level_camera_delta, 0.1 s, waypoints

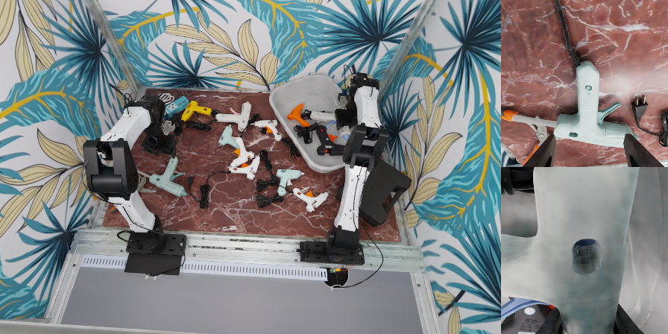R 387 884 674, 2 100 6, 99 -3 11, 40. L -321 843 516, 0 100 -2, 98 -1 -19, 60. Camera 951, 0 88 48, 100 0 0

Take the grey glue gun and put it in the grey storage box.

R493509494496499504460 L500499500500500501501
